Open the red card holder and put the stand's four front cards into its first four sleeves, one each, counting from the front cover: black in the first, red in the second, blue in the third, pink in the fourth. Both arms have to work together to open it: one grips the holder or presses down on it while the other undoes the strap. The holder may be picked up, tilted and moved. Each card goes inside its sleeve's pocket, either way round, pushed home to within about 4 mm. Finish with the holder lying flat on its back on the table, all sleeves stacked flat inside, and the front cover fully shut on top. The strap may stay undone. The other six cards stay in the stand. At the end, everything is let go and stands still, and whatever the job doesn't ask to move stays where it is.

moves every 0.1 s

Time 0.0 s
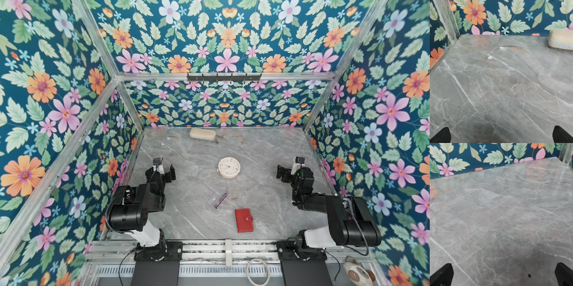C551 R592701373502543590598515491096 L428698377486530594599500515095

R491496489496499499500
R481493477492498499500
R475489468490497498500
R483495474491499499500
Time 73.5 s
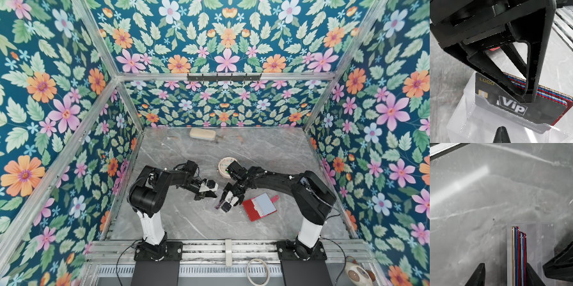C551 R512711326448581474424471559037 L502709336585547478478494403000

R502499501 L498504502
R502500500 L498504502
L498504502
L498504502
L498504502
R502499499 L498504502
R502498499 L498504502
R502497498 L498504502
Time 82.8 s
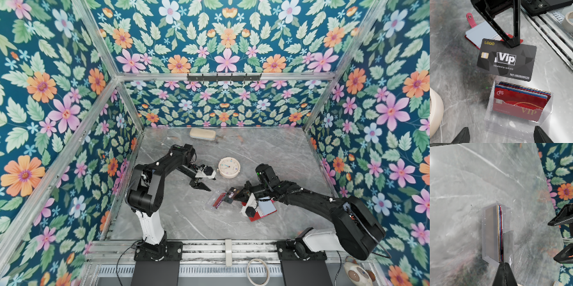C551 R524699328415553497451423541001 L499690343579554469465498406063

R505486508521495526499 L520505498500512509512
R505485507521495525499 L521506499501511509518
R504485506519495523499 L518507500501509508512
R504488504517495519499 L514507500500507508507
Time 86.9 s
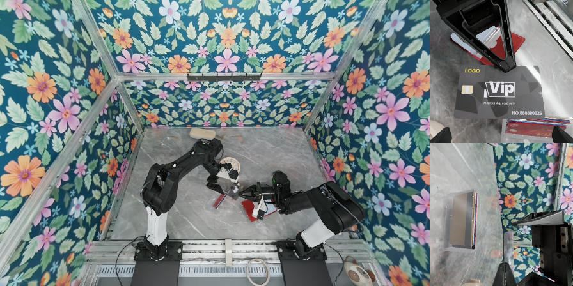C551 R529698333401515501486402511001 L517690340559573465452497412094

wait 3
L502501500
L504500500500501501500
L505500499
L506500498
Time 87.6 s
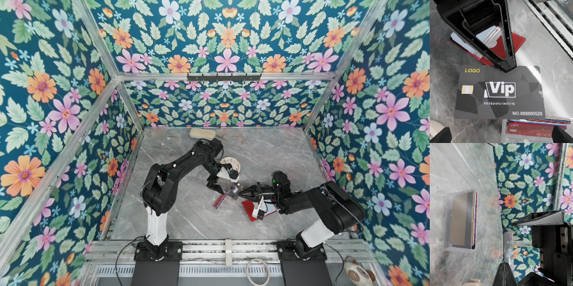C551 R529698333401515501486402511001 L517690340559573465452497412094

L508500498
L508500498
L508500499
L508500499
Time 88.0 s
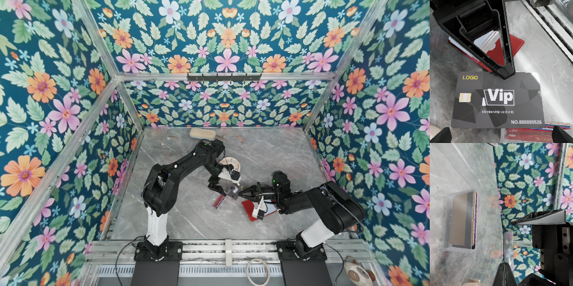C551 R529698333401515501486402511001 L519690339558573465452496413094

L508500499
L508501499
L507501499
L505501500
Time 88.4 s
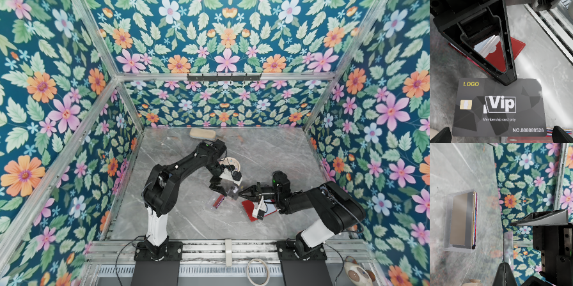C551 R529698333401515501486402512001 L520690339558573465452497412094

L503501501
L503501501
L503501500
L503501500
L502501500
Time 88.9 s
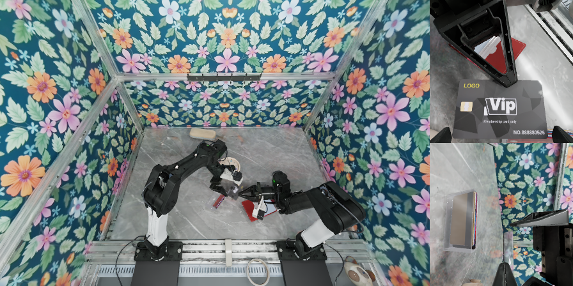C551 R529698333401515501486402512001 L521690338558574465452497413094

L502500501
hold
hold
hold
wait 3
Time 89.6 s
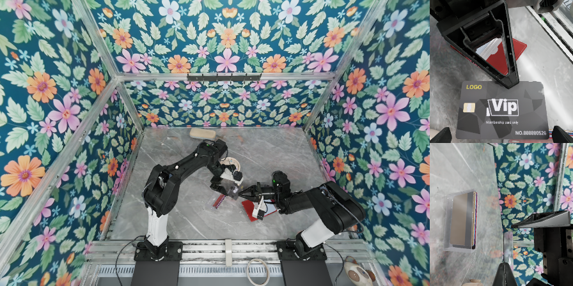C551 R529698333401515501486402512001 L521689339558574466452498413094

L500502500
L499503499
L499503499
L499502499
L499502499
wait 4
L500501499
hold
L501502498
L501502498
L501502498500500500470
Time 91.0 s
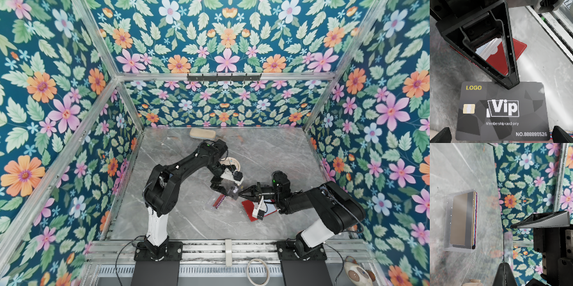C551 R529698333401515501486402512001 L521690339558574465451497413089

L501502499500500500470
L501501500500500500480
L501501500500500500480
L501501500500500500480
L501501500
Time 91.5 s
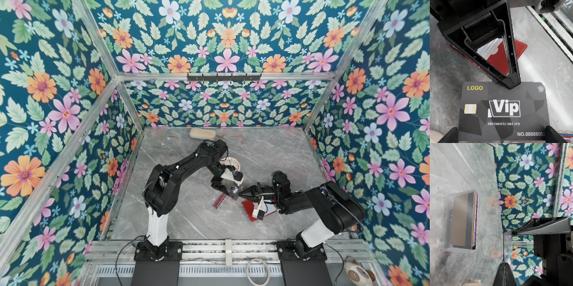C551 R528698332401515500486402511001 L522690339559574466452498412072

L500501499500500500485
R500499503 L499501497
R500499502 L498501497
R500499502 L500500500500500500500
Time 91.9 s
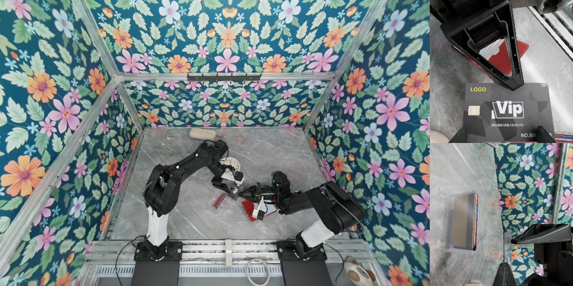C551 R528698332401515501485402512001 L522690339558574466451498413065

hold
hold
hold
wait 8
L500498500500500500506
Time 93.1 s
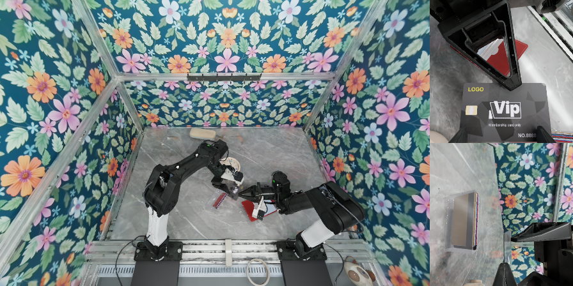C551 R529698332401515501485402512001 L522690339558574466451498413065

L500497500500500500506
L500498499500500499512
L500497499501500499509
L500497498501500498514
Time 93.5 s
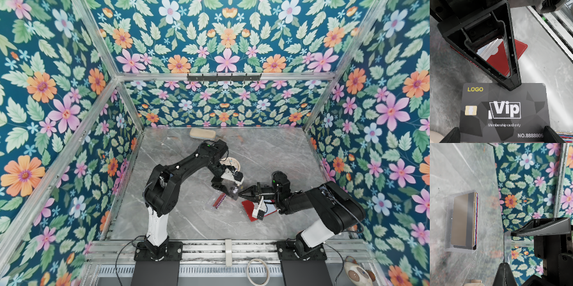C551 R529698332401515501485402512001 L522690339558574466451498413080

L500497497501500498509
L500497497501500497514
L500496496501499497509
L500495496501499497506
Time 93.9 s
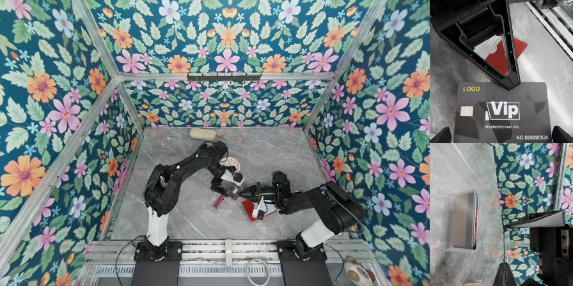C551 R528698332401515501485402512001 L521692338558574465452497413094

L501491498502500497500
L502487499502500496500
L502487499502500496500
L502487499502500496500
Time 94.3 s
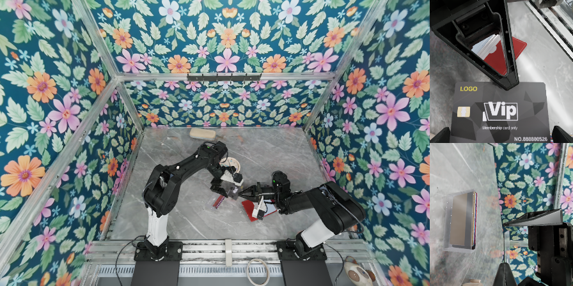C551 R528698332401515501486402511001 L521692338559574466452498412094

L502490499502500497500
L501495499
L501500498
L500502498
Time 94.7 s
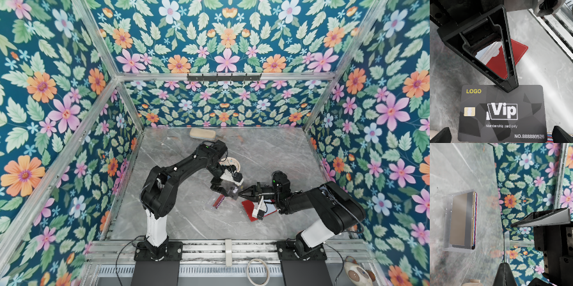C551 R528698332401515501486402511001 L522689338560573468452501412094

L500502499
hold
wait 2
L500503501498500499500
L500504501497500498500
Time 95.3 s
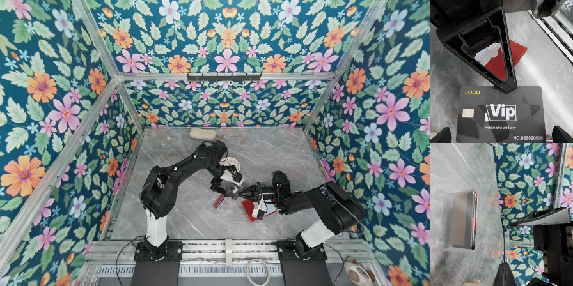C551 R528698332401515501486402511001 L522689337561572467452500412094

L500506501496500497500
L499509502496500497500
L499511502496500497500
L499512504495500497500
